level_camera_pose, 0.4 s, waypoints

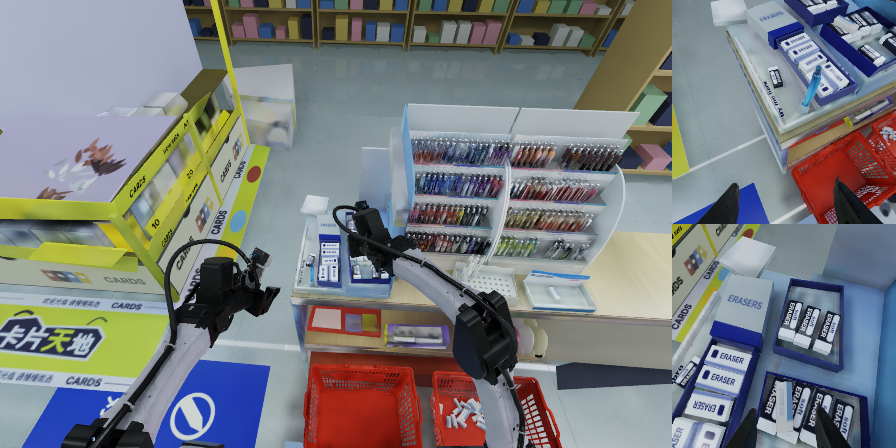R 69 722 604, -16 64 75, 97 -2 22, 35. L -176 705 432, 40 62 67, 86 0 -52, 57. Camera 892, 0 74 68, 100 0 0
R517681401484564575597498522035 L456676358540562567586500448057

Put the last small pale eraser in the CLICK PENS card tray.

R517689400485568572597496525032 L456676358540562567586500448059
